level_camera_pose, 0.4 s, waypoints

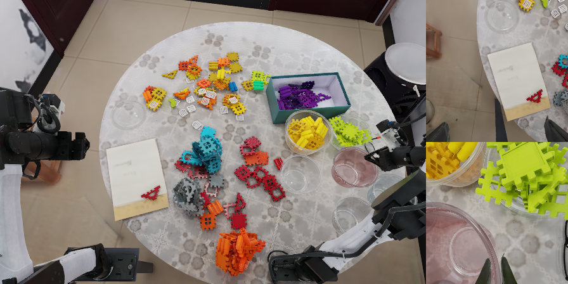R 537 799 347, -36 86 36, 89 19 41, 8. L -354 613 292, 2 89 45, 100 -2 -1, 92. Camera 927, 2 90 44, 100 -2 0
R634700337464586536589519541008 L411653323502589545600498499092

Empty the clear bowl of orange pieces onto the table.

R633707338459583537588526540000 L411653323502589545600498498092
